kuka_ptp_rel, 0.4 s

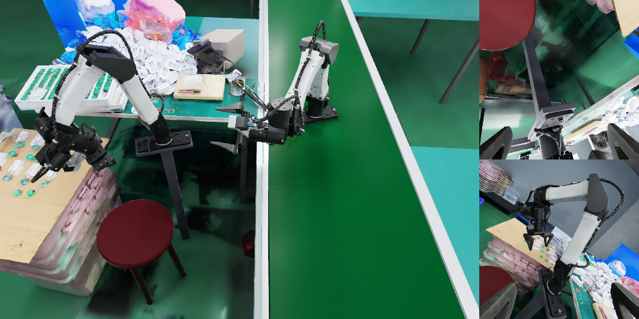R joints 134 113 69 51 67 -45, -225 144 255, 38 92 5, 72 -33 61, 94. L joints 119 104 67 -82 13 13, -63 503 70, 42 -30 -85, 88 38 30, 94. Camera -878 268 867, 63 -19 -75, -27 -96 2

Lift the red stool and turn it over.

R: PTP_REL {A1 2.45, A2 10.86, A3 9.14, A4 11.21, A5 -1.16, A6 -11.96}
L: PTP_REL {A1 8.89, A2 7.53, A3 3.15, A4 2.77, A5 -0.03, A6 6.40}
L: GRIP(94.0)
